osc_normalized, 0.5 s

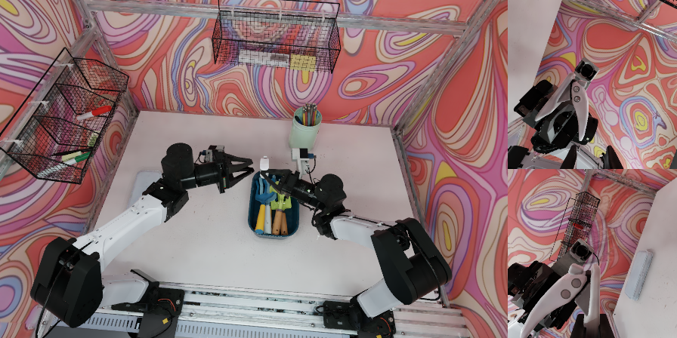R 323 -9 234, 36 93 7, 31 -4 -95, 10. L 310 41 284, 38 -92 -10, 32 3 95, 23. Camera -95 9 901, 54 2 -84, 7 -100 2

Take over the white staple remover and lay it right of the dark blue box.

[0.001, -0.404, -0.094, -0.387, 0.007, 0.006, 1.00, -0.037, 0.099, 0.020, -0.004, 0.000, -0.016, 0.52]
